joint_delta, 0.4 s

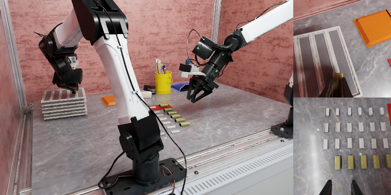R joints 47 89 57 -27 -19 -28, 218 4 105, 11 56 -82, 98 -17 1, 31. L joints 19 116 90 -32 28 35, 498 382 119, 59 -31 -75, -43 -90 3, 15. Camera -370 485 360, 85 -42 -32, -44 -90 0

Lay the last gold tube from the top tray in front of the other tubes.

R431481543379475414501 L474403372509568606494
